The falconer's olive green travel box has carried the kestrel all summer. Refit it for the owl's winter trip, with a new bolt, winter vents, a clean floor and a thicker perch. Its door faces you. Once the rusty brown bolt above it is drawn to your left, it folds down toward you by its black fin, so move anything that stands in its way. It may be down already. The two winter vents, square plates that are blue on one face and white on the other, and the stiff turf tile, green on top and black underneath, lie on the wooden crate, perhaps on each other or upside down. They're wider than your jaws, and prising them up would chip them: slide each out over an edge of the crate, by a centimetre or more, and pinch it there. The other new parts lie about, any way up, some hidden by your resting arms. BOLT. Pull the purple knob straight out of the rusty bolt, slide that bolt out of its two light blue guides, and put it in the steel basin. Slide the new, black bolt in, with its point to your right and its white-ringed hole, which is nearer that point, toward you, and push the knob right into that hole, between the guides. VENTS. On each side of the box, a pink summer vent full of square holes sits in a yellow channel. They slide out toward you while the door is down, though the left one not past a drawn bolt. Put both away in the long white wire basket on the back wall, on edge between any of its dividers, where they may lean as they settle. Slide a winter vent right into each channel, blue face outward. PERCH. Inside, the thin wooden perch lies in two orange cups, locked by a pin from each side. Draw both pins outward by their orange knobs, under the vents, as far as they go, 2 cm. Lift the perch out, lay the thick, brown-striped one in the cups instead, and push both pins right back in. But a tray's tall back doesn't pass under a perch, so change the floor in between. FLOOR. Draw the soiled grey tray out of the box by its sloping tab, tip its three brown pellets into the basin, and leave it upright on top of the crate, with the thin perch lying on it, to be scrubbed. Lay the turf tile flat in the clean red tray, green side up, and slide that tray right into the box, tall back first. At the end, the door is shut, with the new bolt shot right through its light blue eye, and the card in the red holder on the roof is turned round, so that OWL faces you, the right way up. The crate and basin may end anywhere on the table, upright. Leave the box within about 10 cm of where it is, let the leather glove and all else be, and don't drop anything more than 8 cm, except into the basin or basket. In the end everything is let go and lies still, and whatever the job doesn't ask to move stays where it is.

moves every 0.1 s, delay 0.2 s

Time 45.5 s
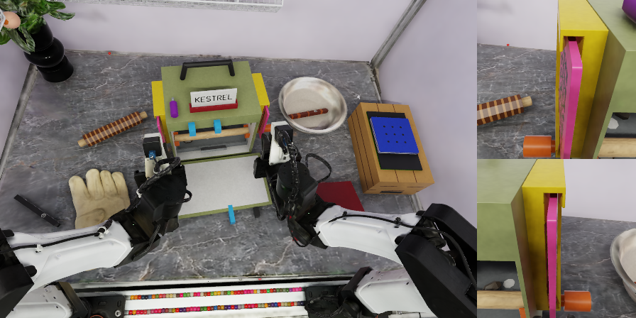C564 R530650339482518597598499518014 L467650330483520597599501517014

R494500512 L505495514501501500500
R495499512500500500500 L505496513
R496499512 L504496514
R496499512 L503496515
R497502512 L503496514
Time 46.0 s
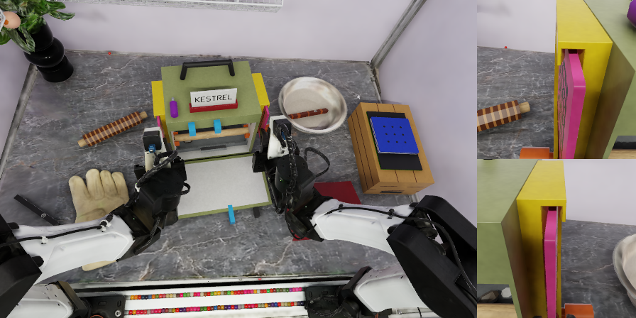C564 R529650343482518597598499518014 L466649333484519597599500516014

R496503513 L503497512
R496503512499500499500 L504497511
R496502509 L504497510
R497502506 L503497510
R497503505 L503497510
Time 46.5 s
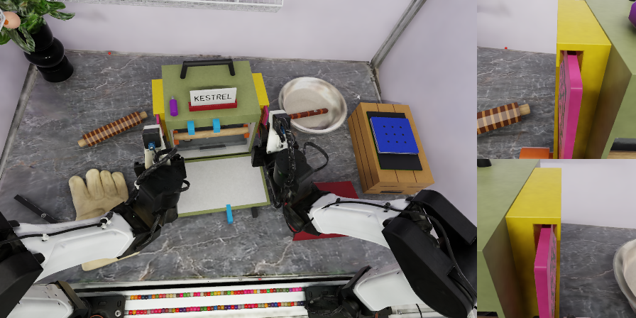C564 R528649346483517597598500517014 L466649334484519597599500517014

R497503505 L504497510
R497504505 L504497510
R498504504 L503497510
R499504503 L504497510
R500503501 L504497510
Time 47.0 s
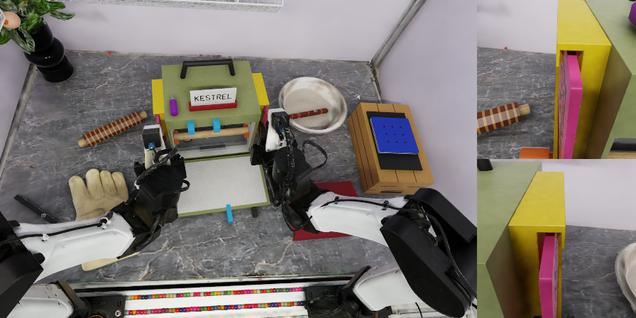C564 R528649347483517597598500518014 L466649334484519597599500517014

L503497510
L503497510
L504497510
L503497510
L504497510
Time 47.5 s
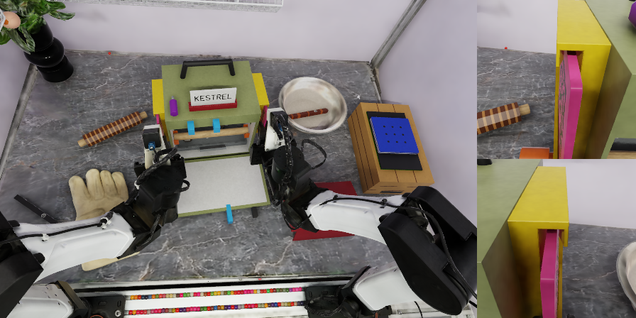C564 R528650347483518597598499518014 L466649334484519597599500517014

L504497507501500500500
L504497504
L505497502
L506496500
L507495498
L506495497
L505495498
L503494500
L502494501
L502494501
L503494501
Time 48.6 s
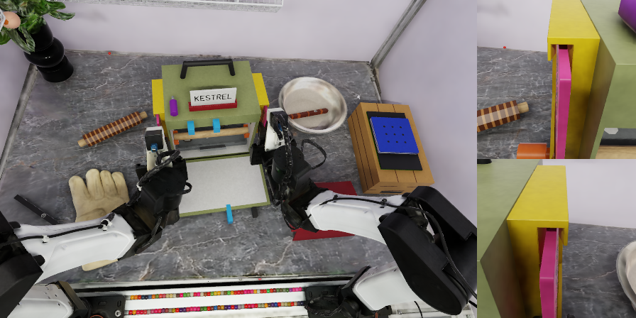C564 R528650347483518597598499518014 L467649333484520597599502516014

L503494501
L502496501
L501498501
hold
hold
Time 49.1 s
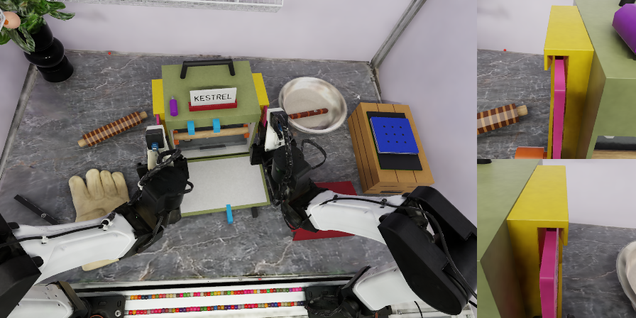C564 R528650347483518597598499518014 L468648333484519597599501517014

L500500503501501500500
L501500506
L501499506
L501501507
L499504508
L497506510
L498507510499501501500
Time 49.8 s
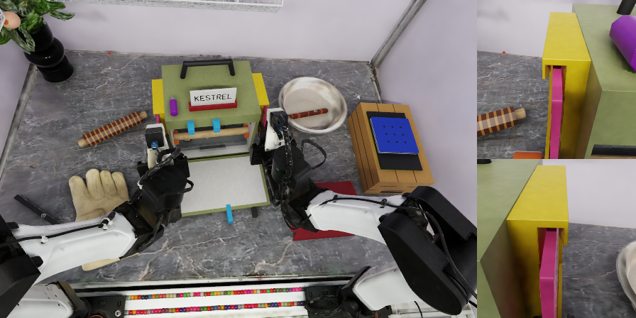C564 R528650347483518597598499518014 L468647333484518597599499517014

L500507508
L502506506
L502507504
L501507504
L501507504
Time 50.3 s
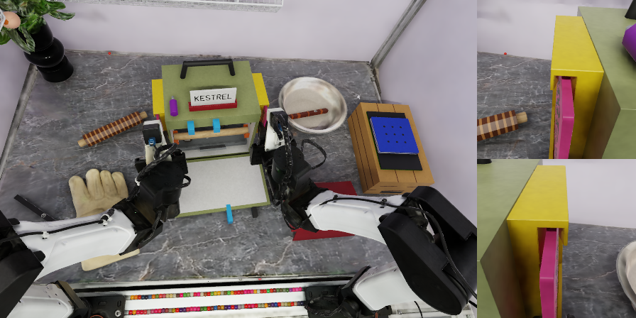C564 R528650347483518597598499518014 L467647335483517597598499517014

L501507504
L501505503
L502502502
hold
hold
